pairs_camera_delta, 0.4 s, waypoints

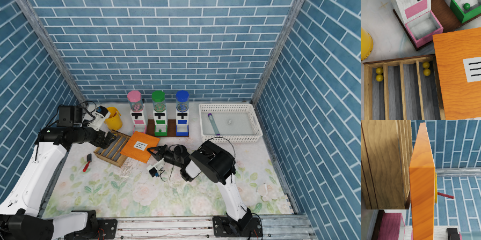R -154 149 880, -92 -27 27, -2 -67 -75, 6. L -323 58 762, 26 3 96, 88 40 -25, 91. Camera 867, 0 -64 -77

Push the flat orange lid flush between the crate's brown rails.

R: position x=-58 y=+3 z=+13 rotation rx=+2.7 ry=+0.2 rz=+3.8 grip=-6 | L: position x=-31 y=+37 z=+2 rotation rx=-2.5 ry=-0.6 rz=-3.6 grip=+1
